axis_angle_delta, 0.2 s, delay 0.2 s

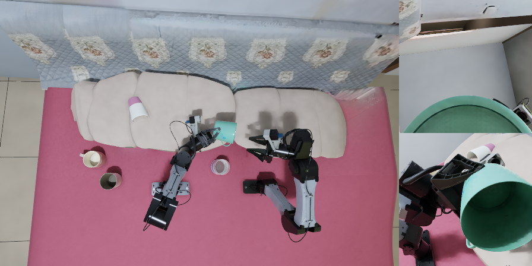R 203 -81 366, 24 92 -30, 88 -34 -34, 51. L 269 36 314, 48 -80 34, -18 29 94, 80. Camera 117 200 1220, 15 -9 -98, -1 -100 9

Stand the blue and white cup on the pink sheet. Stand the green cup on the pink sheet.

right position: 0.0 0.7 -0.3; rotation: 0.42 -0.70 -0.58 1.1; gripper: 5.0
left rotation: -0.41 0.86 -0.30 0.1; gripper: 6.0
